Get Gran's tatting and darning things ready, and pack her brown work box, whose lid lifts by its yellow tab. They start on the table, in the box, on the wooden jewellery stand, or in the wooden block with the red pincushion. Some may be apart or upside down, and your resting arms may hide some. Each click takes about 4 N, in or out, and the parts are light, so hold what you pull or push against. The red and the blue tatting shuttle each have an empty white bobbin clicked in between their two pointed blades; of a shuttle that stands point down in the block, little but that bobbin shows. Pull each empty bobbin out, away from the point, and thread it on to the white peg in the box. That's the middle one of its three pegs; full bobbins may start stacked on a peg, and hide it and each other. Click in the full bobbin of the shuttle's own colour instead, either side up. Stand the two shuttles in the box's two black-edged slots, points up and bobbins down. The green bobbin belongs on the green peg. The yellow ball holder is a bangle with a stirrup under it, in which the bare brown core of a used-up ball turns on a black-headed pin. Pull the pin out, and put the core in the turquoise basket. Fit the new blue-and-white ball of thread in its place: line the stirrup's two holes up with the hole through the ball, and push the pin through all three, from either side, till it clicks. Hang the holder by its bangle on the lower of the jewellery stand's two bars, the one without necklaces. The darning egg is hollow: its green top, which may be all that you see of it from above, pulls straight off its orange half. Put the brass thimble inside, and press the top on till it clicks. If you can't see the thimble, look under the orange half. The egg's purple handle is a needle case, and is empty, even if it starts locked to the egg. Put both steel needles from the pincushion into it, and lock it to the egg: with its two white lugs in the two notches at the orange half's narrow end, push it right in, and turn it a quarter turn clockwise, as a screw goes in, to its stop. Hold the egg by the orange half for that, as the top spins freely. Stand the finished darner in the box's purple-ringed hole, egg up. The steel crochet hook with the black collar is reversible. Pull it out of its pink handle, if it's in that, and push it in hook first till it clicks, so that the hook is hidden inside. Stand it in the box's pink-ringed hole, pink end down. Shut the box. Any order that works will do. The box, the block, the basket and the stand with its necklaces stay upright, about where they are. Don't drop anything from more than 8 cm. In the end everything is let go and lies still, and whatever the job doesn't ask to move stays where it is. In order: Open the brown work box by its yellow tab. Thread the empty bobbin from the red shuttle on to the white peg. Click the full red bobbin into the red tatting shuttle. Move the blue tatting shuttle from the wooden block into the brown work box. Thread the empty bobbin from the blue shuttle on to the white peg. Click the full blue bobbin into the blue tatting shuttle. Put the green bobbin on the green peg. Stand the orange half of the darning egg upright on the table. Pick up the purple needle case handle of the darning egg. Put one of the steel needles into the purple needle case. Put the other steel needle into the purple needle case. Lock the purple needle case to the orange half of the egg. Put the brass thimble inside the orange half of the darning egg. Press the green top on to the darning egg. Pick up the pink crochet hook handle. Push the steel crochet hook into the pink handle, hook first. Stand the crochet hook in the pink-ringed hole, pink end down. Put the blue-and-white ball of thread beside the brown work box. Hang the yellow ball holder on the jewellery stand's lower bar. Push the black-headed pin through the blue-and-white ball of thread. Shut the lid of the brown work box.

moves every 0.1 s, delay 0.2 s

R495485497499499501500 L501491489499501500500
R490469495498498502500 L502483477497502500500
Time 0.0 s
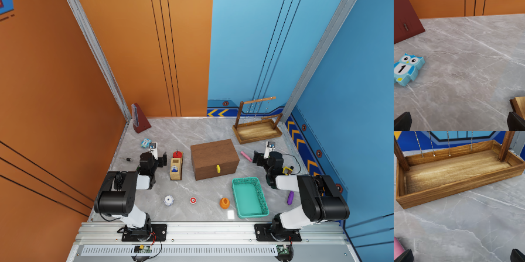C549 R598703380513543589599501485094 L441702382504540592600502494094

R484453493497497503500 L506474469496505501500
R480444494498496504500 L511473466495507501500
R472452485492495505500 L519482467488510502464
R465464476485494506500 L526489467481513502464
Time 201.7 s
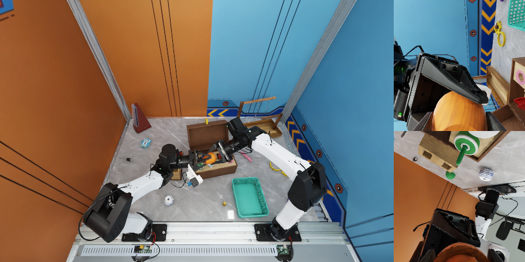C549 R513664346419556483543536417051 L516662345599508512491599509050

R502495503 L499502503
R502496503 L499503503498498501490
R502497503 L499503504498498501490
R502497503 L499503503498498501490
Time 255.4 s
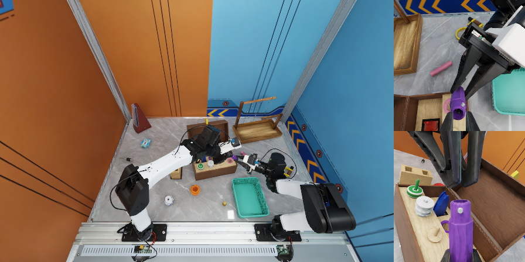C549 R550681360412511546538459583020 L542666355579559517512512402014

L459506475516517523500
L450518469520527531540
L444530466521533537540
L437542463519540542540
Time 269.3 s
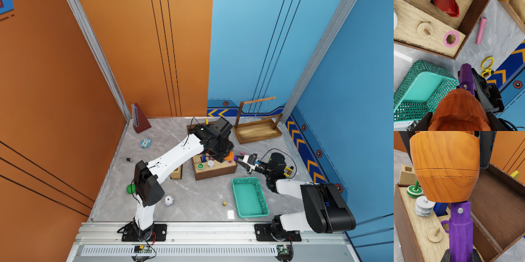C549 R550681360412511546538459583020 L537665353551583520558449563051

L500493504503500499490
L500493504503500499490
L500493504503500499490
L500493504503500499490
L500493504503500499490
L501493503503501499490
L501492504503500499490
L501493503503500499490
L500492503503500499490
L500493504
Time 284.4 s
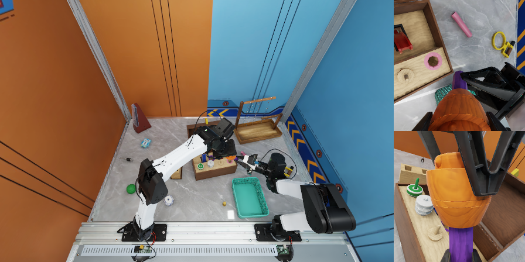C549 R550682360412511547539460583020 L541668357554582520584448486051

L500501500516526508490
L500500500516526508490
L501501500516526508490
L501501500516527508490
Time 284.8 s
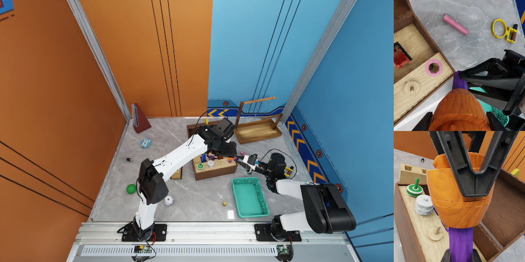C549 R550682360412511547539460583020 L542668357554582519580457459051

L501501500516526507490
L501501500515524507490
L501501500515523507490
L501501500514523507490
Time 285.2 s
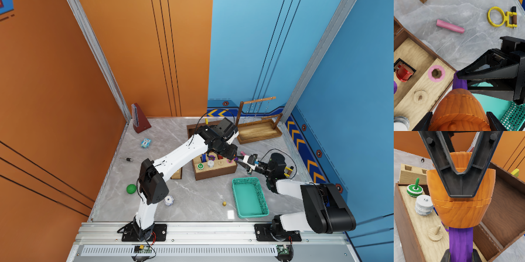C549 R550682360412511547539460583020 L542667357554582519570469436051

L500501500514523507490
L501501500514523507490
L500500500500500500490
R499501498 L500500500500500500490
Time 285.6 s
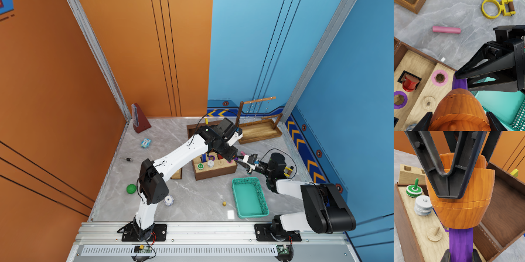C549 R550681361413511547539459582020 L542667357554582519559479422051

R499502497
R499502497
R499502497
R499502497 L500501499500501500522
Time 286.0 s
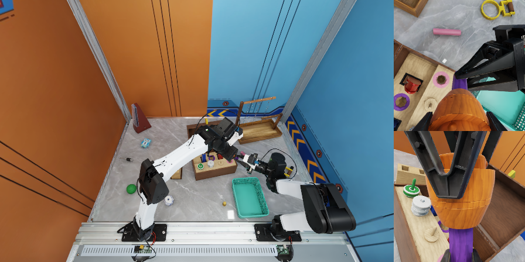C549 R550681361413511548540458582020 L542667357554582520559480422051

R499502497 L500501499500501500522
R499502498 L500501499500501500519
R505505506498504500490 L499500498
R508508509497507499490 L495497499
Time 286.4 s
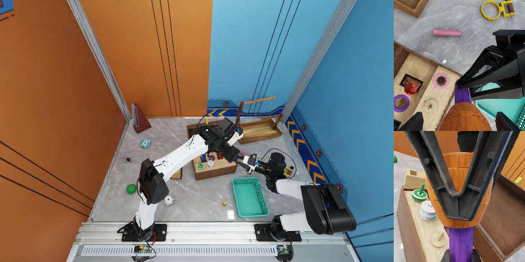C549 R548679359410509542535458584020 L543667357554582520559480421071

R509508511497508499490 L492494499499500501500
R509509511496508499490 L484483496
R509509511496508499490 L478472492
R509509511496508499490 L468465483498498502500
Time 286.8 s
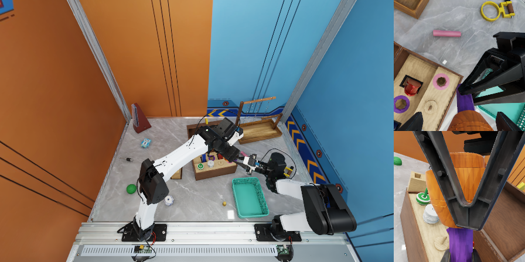C549 R548679358409508540533457584020 L543667357554582520558480421072

R509509512496508499490 L459460477497497501500
R509509512496509499490 L449463463494494502500
R508509511496508499490 L444468453491491502500
R508509511496508499490 L444492439484484507486
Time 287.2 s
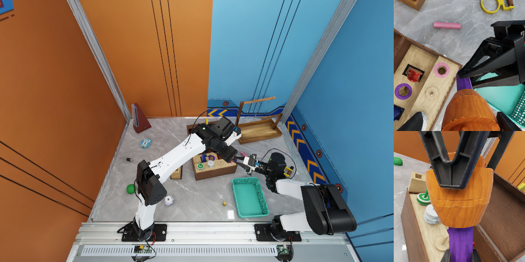C549 R547679358409508540533457584020 L537662354552584518559480422072

R509509512496508499490 L447511431477477511486
R509509511496508499490 L459534427474470516476
R508509511496508499490 L468546429473465518483
R508509511496508499490 L482556439477461520491
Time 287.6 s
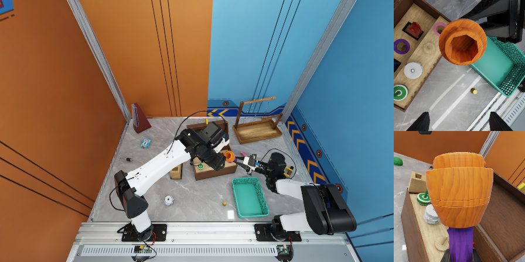C549 R547679358409508540533457584020 L523660337545588513570474434055

R508509511496508499490 L492559449481458521500
R508509511496508499490 L506558464488460520500
R508509511496508499490 L517561476492462519500
R508509511496508499490 L526556493496468515500
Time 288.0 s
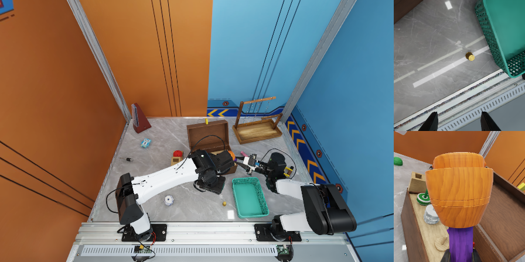C549 R547679358409508540533457584020 L520679315523597501591479464043

R507509510496507499490 L530547503499474511500
R506509507496506499490 L529533510501481507500
R504507505497504499490 L528522512502486503500
R503506503497502500490 L515517509502490502500
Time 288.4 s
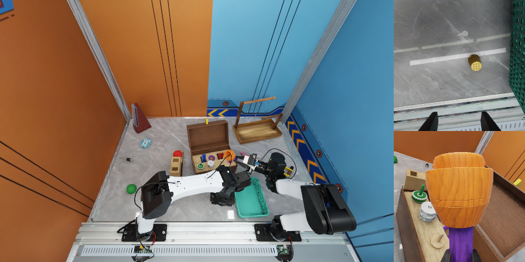C549 R548679359410509543536457583020 L530700310505600498599495489043

R502505502497502500490 L504517505502493502500
R502505501 L497510503501495503500
R501504501 L493505502501497503500
R501504500 L491502501500498504500
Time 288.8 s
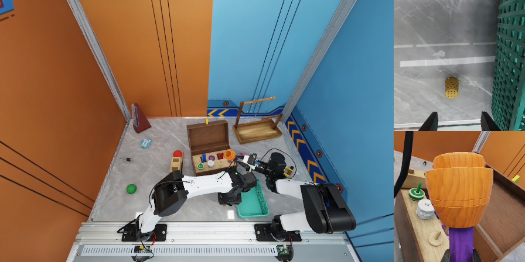C549 R549680360411510545537458583020 L537707313507600500600493498043

R501504500 L489502500500498505500
R501504500 L488501500500498505500
R501504500 L488501500500498505500
R501504500 L488501499500498506500
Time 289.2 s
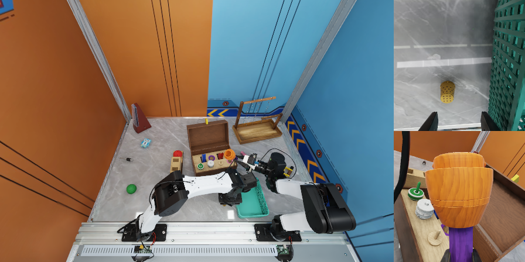C549 R549680360411510545537458583020 L538708314508600501600492498043

R501504500 L488500500500498506500
R501504499 L488500499499498505500
R501504499 L488500499499498505500
R500504499 L488500499499498506500
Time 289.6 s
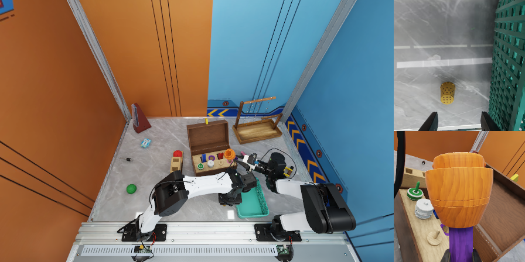C549 R549680360412510546538458583020 L538709314508600501600492499043

R500504499 L488500499499498506500
R501504499 L488500499499498506500
R501504499 L488500499499498505500
R500504499 L488499499499498505500
R500503499 L489499499499499505500
R500504499 L489499499499499505500
R500504499 L489499499499499505500
R500503499 L489499499500499505500
R501503499 L490499499500499505500
R501504499 L490499499500499505500
R500503499 L490499499499499505500
R500503499 L490499499499499505500
R500503499 L490499499499499504500
R500503499 L491499499499499504500
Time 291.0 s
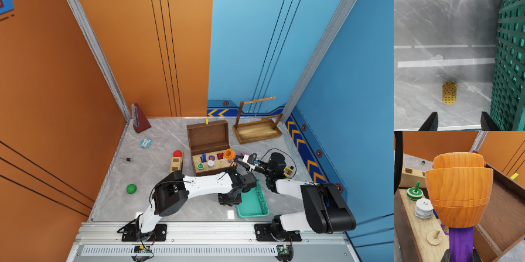C549 R549680360412510546538459583020 L538709314507600501600493499043

R500503499 L491498499499499504500
R500503499 L491498499499499504500
R500503499 L491498499499499504500
R500503499 L491498499499499504500
R500502499 L491498499499499504500
R500502499 L492498499500499503500
R501502499 L495498499
L498498500
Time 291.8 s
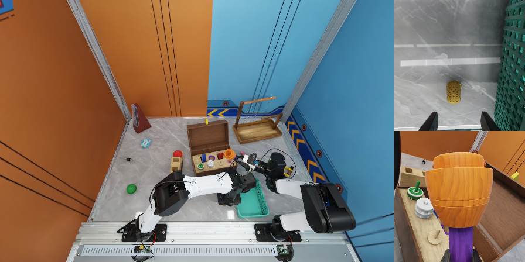C549 R549681360412510546538459583020 L536709313505600501600495499042

R500502499 L498498501
R500502499 L499498501
L498506503
L498514506
L498521507
L498526507
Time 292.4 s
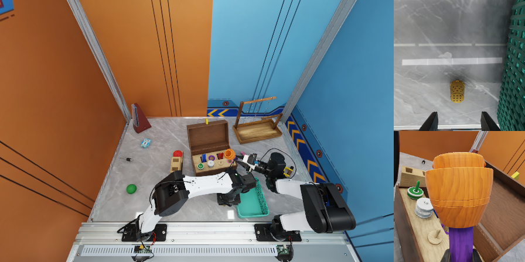C549 R549681360412510546538459583020 L535709313504600501600496500042

L500520507
L501512506
L502505505
L501503504
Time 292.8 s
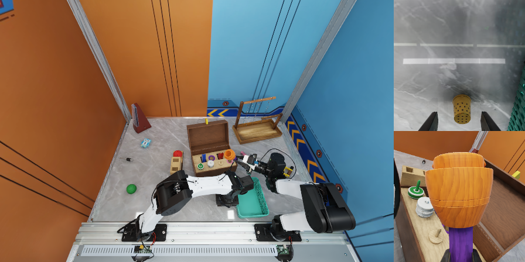C549 R549681360412511546538460583020 L535715314502600500600498501042

L500503504501500500460
L499503503501500500460
L499503503501500500480
L499503503501500500486
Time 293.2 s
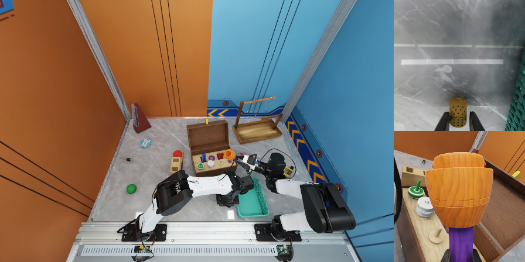C549 R549681360412511546538460583020 L535716314503600501600497501018

L499503503500501500486
L499502503500501500486
L499503503
L499503503
L499503503
L499502503
L499501503
L499499503
L498487503
L497474502
L485463498501501499490
L475454493501502497490
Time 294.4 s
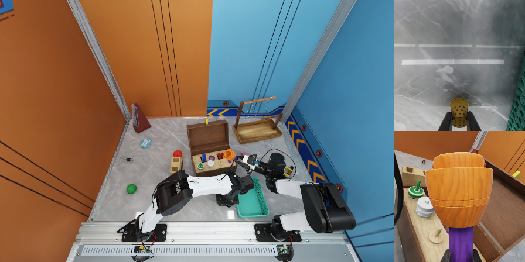C549 R549681360412511546538460583020 L535715314503600500600497501015

L459445489501504495490
L451438487501505493490
L453433495502508490490
L458431502503510488490
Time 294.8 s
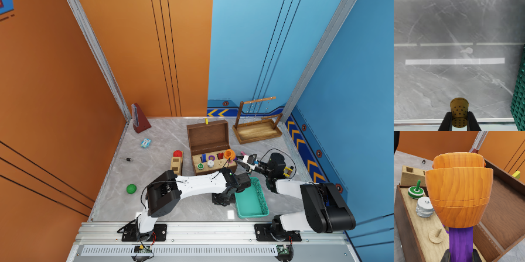C549 R549681360412511546538460583020 L528704312504600501600496499015

L474430519505515486490
L485431531506519484490
L505434545510522483490
L519436551513524481490
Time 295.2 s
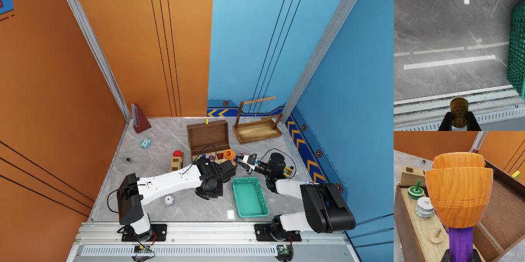C549 R549681360412511546538460583020 L516683316517598505598483492015

L529444552515525482490
L534454552516524484490
L534463548516522487490
L533464544517520488490
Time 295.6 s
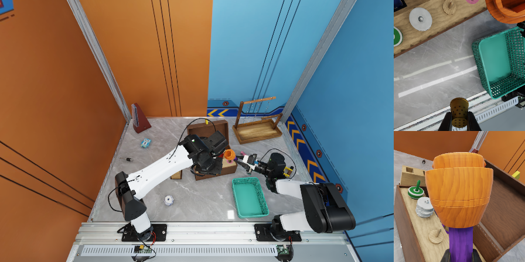C549 R549681360412511546538460583020 L520665332535593512592469475015

L529469535515517489490
L526475528513514491490
L523490517509511493490
L524500510507508494490
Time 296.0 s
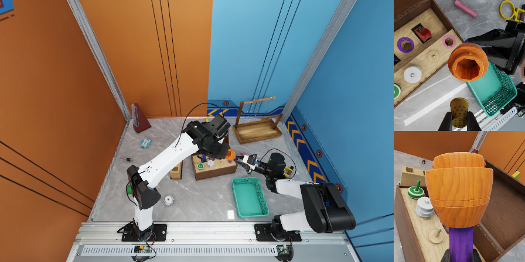C549 R549681360412511546538460583020 L529656348546587519583466455015

L518501505505506494490
L515497504504505494490
L512493504504504494490
L512491503504503494490
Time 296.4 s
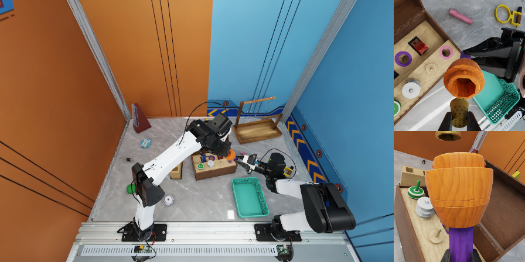C549 R549681360412511546538460583020 L532657351547586520580467450015

L511491503503503494490
L511491503503503494490
L510491502503503495490
L511491502503503495490
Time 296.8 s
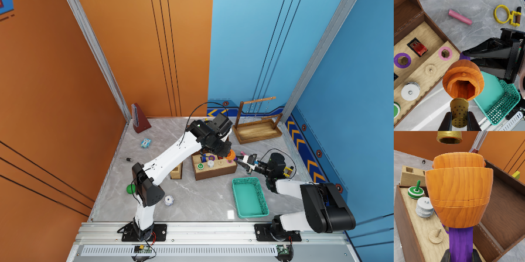C549 R549681360412511546538460583020 L533657352548586520579467449015

L511491502503503495490
L510490502503502494490
L510489502504502494490
L509488502504502494490
L509488502504502494490
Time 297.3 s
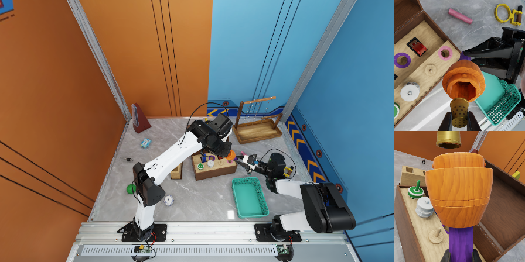C549 R549681360412511546538460583020 L533658352548586519579467449015

L509488502504502494490
L509489502504502494490
L509489502503502494490
L508489502503502494490
L508489502503502494490
L509489501503502494490
L509489501503503494490
L509489501503503494490
L509489501503502494490
L509489501503503494490
L509489501503502495490
L509489501503502495490
L509489501504502495490
L508489502503502494490
L508489502503502494490
L508489502503502495490
L509489501503502495490
L509489501503502494490
L508489502504502494490
L508489502503502494490
L508489502503502495490
L508488501503502495490
L509488501503502495490
L508488501503502494490
L508489501503502495490
L508489501503502495490
L508489501503502495490
L508489502503502495490
L508489502503502495490
L508489501503502495490
L508489501503502495490
L508489501503502495490
L507489502503502495490
L507489502503502495490
L507489502503502495490
L508489501503502495490
L506496504503502495490
L504503507503501495490
L503504506503501496490
L502498503503501496490
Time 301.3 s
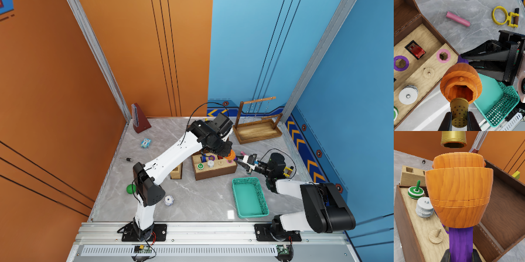C549 R549681360412511546538460583020 L534658352549585520578467448015

R499495500 L501489502503501496490
R499494500 L500489501503501496490
R500494500 L500489501503500496490
R500494500 L500489501503500496490
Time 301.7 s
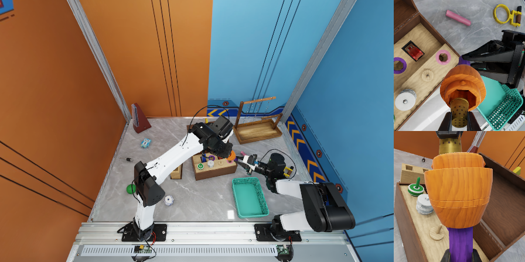C549 R550683360412512546539461584020 L535662353549585519578467447015

R499494500 L500489501503500496490
R499494500 L500489501503500496490
R499494500 L500489501503500496490
R499494500 L500489501502500496490
R500495500 L499490501502500497490
R500495501 L499493500
R500495501 L499497500
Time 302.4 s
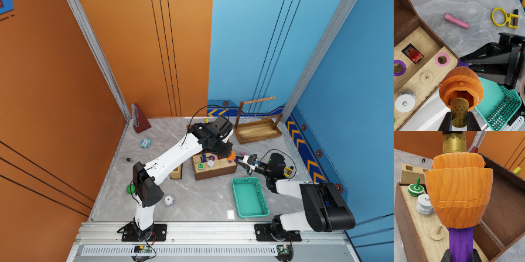C549 R550682360412512546539461583020 L535660353551583521577466447015

R500495501
R500496501 L499499499
R500496501 L499499499
R499496501 L498499499
R500496501 L499498499
R500496501 L499498499
R500496501 L499498499
R500496501 L499498499
R500496501 L499498499
R500496501 L499498499
R500496501 L499498499
R500497501 L499498499
R500498501 L499498499
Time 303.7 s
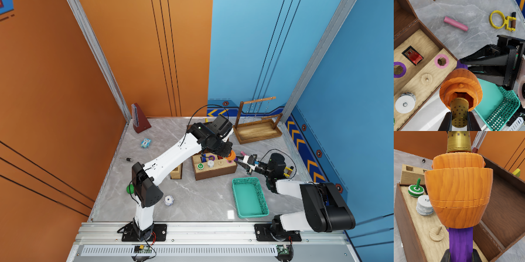C549 R550682360412511546538460583020 L535659354552583521577465446015

R500498501 L499498499
R500498501
R500498501
hold
hold
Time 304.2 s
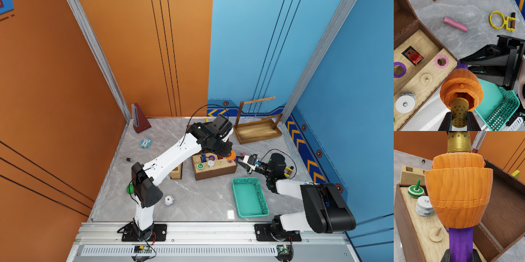C549 R550681360412511546539460583020 L535659353552583522577465446015

hold
L502502499
L506506498500501500490
L508509499
L510512500
L508509501
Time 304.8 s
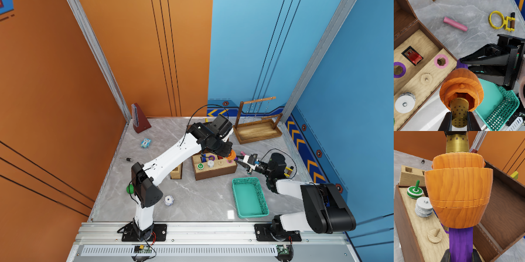C549 R550681360412510546539459583020 L535659353552582521577465446015

L507507501
L507507500
L506507500
L506507499
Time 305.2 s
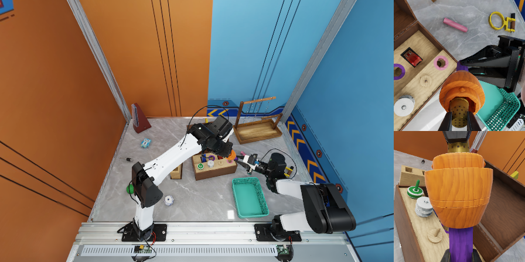C549 R550681360412510546539459583020 L536660354553582522577465446015

L505508499
L505508499
L505508500
L505507500
L505507499
L505507500
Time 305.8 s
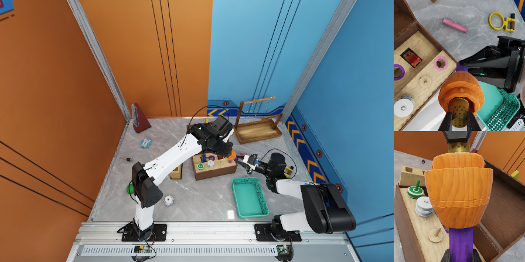C549 R550681360412511546539460583020 L536660354553582522576465446015

L505507500
L505507499
L505507499
L505507500
L505507500
L505507499
L505507499
L505507500
L505507500
L505507499
L505507500
L505507500
L505507499
L505507500
L505507500
L505507500
L505507500
L505507499
L505507500
L503507500
L502507501
L502507501
L502507501499500502514
